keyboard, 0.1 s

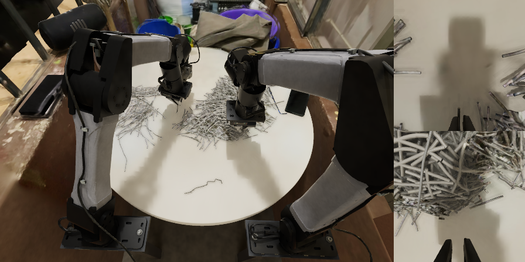R 128 495 372, 4 99 14, 100 -3 -6, 14. L -76 541 523, 5 99 14, 93 0 -37, 6. Camera 578, -1 81 58, 100 2 0

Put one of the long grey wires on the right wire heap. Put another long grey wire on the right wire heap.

R> s12 q2 L> d6 f1 s2 e1 x6
